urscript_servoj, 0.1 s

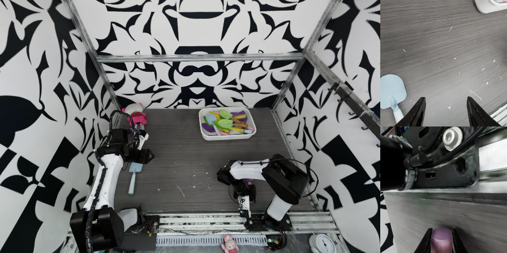R joints 48 100 45 -73 10 -115, 93 -245 25, -30 -56 -78, 15 78 -61, 25. L joints 8 68 59 -58 27 17, 269 265 177, 39 -41 -83, -32 -90 29, 55. Camera -118 63 895, 62 -1 -78, -1 -100 0
servoj([0.8301, 1.7529, 0.7904, -1.2728, 0.1710, -2.0067]) # right
rq_move(187) # right
servoj([0.1366, 1.1869, 1.0232, -1.0051, 0.4785, 0.3047]) # left
rq_move(108) # left

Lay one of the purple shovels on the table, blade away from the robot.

servoj([0.8340, 1.7751, 0.7732, -1.3222, 0.2002, -2.0215]) # right
rq_move(142) # right
rq_move(107) # left
